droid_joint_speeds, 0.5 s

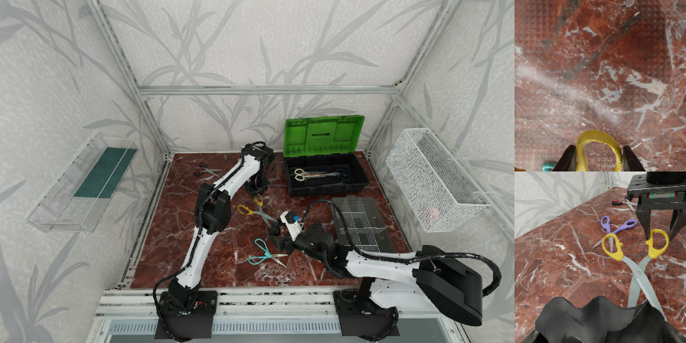R joints 56 72 20 33 3 12, 213 -7 146, 57 75 -33, 74 -64 -18, 77. L joints -32 138 130 -83 0 -64, 395 65 90, -2 0 -100, 54 -84 -1, 32. Camera -111 52 879, 63 1 -77, 0 -100 -1

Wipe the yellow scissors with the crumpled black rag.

[-0.16, -0.06, 0.33, -1.25, -0.20, -0.13, 0.60, 0.01, 0.06, -0.15, 0.41, 0.00, -0.04, 1.00]
